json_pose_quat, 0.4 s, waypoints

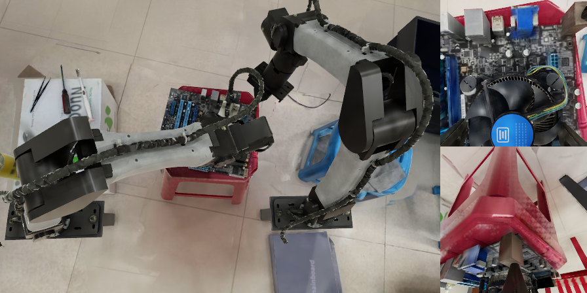R 289 -180 503, -25 22 -94, -70 -71 2, 0. L 195 -81 506, 41 -10 -91, -26 -97 -1, 93. Camera -6 -1 1219, 23 -10 -97, -3 -99 10
{"right": {"position": [0.289, -0.180, 0.503], "rotation": [0.056, -0.912, 0.374, 0.160], "gripper": 0.000}, "left": {"position": [0.195, -0.081, 0.506], "rotation": [0.024, 0.968, -0.129, 0.213], "gripper": 0.093}}

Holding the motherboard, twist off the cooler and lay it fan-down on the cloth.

{"right": {"position": [0.290, -0.181, 0.487], "rotation": [0.054, -0.915, 0.371, 0.151]}, "left": {"position": [0.200, -0.084, 0.493], "rotation": [0.026, 0.969, -0.129, 0.209]}}
